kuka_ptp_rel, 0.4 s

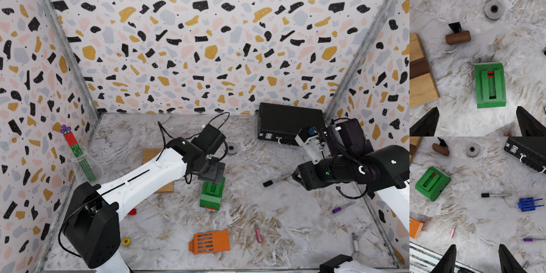R joints 23 64 81 -75 0 0, 230 -210 286, 49 19 -85, 37 -93 0, 50. L joints -42 95 81 -49 -11 -23, 313 62 171, 46 -17 -87, -29 -96 3, 95. Camera -136 88 848, 66 -4 -75, -2 -100 3

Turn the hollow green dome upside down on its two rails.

R: PTP_REL {A1 0.00, A2 0.00, A3 0.00, A4 0.10, A5 0.00, A6 0.00}
L: PTP_REL {A1 -2.43, A2 3.87, A3 -0.66, A4 3.94, A5 -1.33, A6 -2.88}
L: GRIP(96.1)
